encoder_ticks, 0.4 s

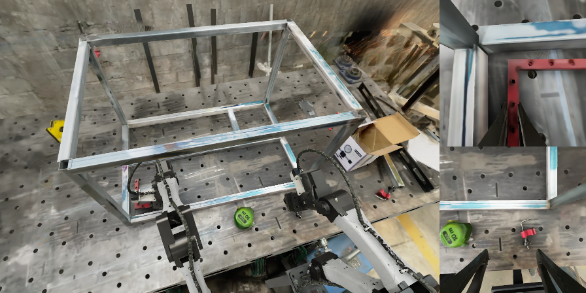R joints 4 63 54 -57 4 8, 252 -205 146, 40 -4 -91, -9 -100 0, 73. L joints 4 130 96 -50 -32 -77, 443 332 18, 6 54 -84, 99 -13 -2, 16. Camera 58 188 954, 52 -20 -83, -31 -95 3
2090,2770,2659,1405,2092,2139,73,2096,3526,3145,1475,1679,1177,16

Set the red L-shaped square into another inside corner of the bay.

2090,2770,2659,1405,2092,2139,74,2105,3453,3155,1482,1706,1352,0
